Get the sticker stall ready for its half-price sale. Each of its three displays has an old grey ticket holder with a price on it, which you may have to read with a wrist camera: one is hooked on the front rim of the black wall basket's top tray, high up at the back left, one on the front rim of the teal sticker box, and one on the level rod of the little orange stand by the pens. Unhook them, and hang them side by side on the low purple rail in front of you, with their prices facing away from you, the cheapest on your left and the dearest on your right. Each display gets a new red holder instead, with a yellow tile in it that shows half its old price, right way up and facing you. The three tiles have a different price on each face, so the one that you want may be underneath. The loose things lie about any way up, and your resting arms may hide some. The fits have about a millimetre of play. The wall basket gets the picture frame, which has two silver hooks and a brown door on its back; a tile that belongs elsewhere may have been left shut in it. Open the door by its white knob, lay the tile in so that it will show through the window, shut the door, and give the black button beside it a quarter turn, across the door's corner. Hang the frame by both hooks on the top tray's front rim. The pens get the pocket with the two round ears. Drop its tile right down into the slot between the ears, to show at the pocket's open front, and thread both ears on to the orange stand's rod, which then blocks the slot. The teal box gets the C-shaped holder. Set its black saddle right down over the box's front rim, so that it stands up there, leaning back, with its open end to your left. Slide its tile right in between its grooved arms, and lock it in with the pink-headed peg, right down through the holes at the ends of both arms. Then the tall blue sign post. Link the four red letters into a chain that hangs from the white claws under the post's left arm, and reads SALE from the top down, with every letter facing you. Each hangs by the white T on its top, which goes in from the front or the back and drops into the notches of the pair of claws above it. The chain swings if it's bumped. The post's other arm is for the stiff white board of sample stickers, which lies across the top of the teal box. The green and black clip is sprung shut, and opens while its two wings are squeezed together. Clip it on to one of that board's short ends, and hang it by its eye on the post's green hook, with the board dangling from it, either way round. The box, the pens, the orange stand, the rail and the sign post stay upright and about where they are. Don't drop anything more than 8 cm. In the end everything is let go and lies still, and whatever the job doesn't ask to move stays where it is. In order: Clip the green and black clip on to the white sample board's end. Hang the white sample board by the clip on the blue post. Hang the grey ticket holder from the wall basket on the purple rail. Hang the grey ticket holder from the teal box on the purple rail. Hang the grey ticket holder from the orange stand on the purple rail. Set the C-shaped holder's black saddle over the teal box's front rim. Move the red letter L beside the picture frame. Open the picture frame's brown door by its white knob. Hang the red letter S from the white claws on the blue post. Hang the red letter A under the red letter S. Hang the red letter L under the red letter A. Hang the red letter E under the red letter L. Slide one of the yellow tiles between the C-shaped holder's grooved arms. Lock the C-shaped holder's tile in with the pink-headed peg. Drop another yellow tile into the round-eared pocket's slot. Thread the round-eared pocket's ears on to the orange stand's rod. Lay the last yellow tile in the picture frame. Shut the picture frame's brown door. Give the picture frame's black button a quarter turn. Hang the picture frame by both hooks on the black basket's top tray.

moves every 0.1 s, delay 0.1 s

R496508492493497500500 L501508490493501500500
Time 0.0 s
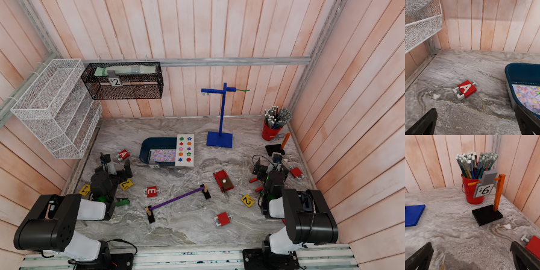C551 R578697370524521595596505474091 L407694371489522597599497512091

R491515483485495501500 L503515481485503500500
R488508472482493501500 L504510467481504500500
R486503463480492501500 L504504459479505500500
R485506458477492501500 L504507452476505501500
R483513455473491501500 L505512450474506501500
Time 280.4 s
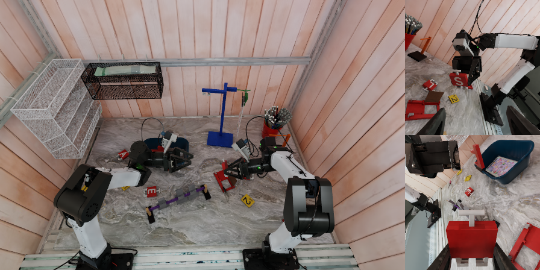C551 R524682351407535509531564570045 L493666355600495496494437422071

R462460506511498520500
R471461506511498517500
R476465505510498515500
R480470500509498513500
R481475496508497511500
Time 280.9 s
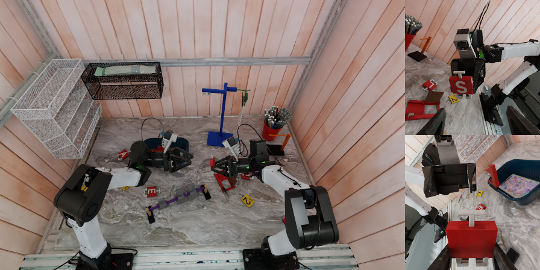C551 R512677352402519510520567572045 L493666355600495496494437422071

R483475495508497510500
R487476496509497509500
R489480496508498507500
R490484496507498506500
R491488496506498505500
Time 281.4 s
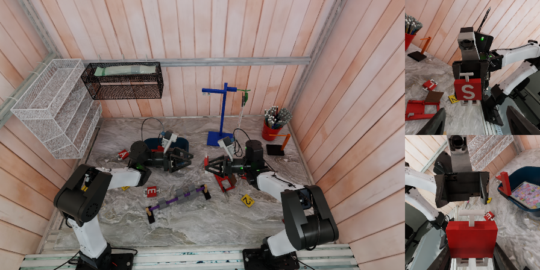C551 R506673350401510508513567573045 L493666355600495496494437422071

R491491496506499505500
R493492497506500504500
R496492498506500504500
R498490500506500503500
R500492500506501502500
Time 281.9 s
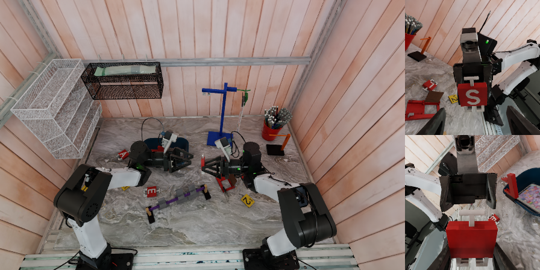C551 R503673349400507506509568573045 L493666355600495496494437422071

R500493499506500502500
R500493499506500502500
R500493499506500502500
R500495499505500501500
R500496499504500501500
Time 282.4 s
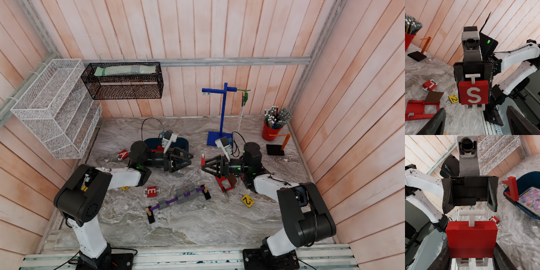C551 R503672349400505507508566575045 L493666355600495496494437422071

R500497499
R500498499
hold
hold
hold
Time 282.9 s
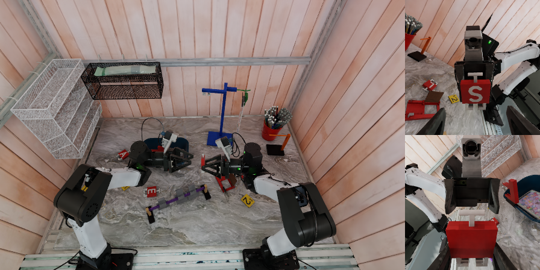C551 R503671349400504507508564577045 L493666355600495496494437422071

hold
L502500500
L505500500
L512499500
L517498500501500500500
L514498501
L514496504503499500500
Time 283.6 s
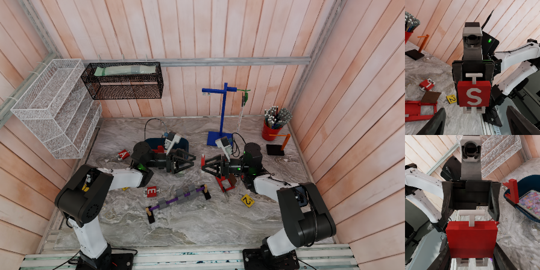C551 R503671349400504507508564577045 L497666353600496494493436423071

L513496506503498500500
L514496506503499500500
L511497505
L510498506
L510499506
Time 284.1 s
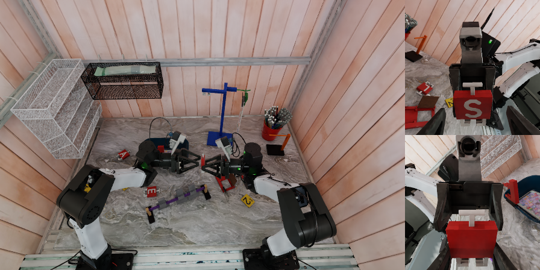C551 R503671349400504507508564577045 L501665353600496495493437422071

L511499505
L512500505
L510502506
L507503506
L505504507
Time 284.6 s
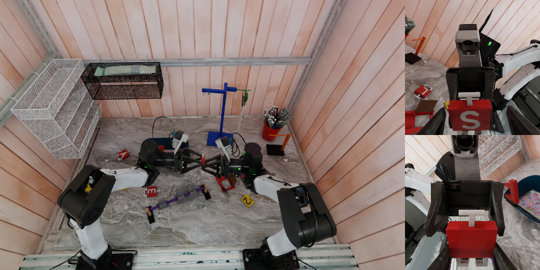C551 R503671349400504507508564577045 L504664352600496495493438422071

L504505507
L504505506
L504504506
L503505505
L502505503
